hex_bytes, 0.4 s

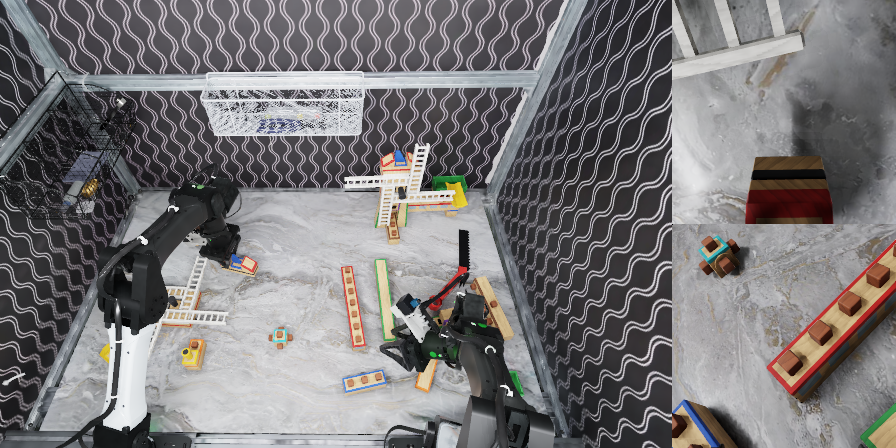R 113 820 313, -77 56 30, 54 33 77, 57. L -296 847 549, 1 100 1, 27 -1 96, 31. Camera 914, -1 79 62, 100 1 0

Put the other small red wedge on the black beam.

8008008008008008006447FA8017FD800800800FFF
